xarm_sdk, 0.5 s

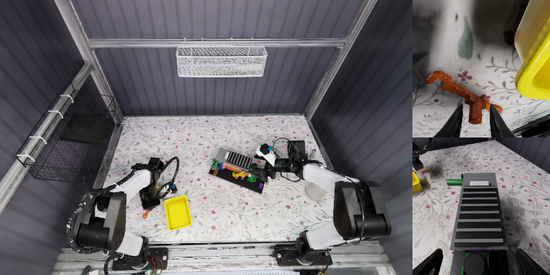R 332 -161 122, 35 81 -48, 91 -41 -2, 87. L 197 300 28, -9 20 -98, -91 -41 0, 33. Camera -123 62 872, 63 -1 -78, -2 -100 0
right.set_servo_cartesian([331.7, -161.0, 121.5, -177.9, -61.5, 64.0])
right.set_gripper_position(780)
left.set_servo_cartesian([197.5, 300.1, 27.6, 179.9, 12.5, -65.8])
left.set_gripper_position(294)

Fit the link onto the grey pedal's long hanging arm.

right.set_servo_cartesian([337.5, -154.8, 119.2, -178.8, -61.6, 64.5])
right.set_gripper_position(783)
left.set_servo_cartesian([194.3, 301.1, 28.3, 179.3, 12.8, -65.9])
left.set_gripper_position(0)
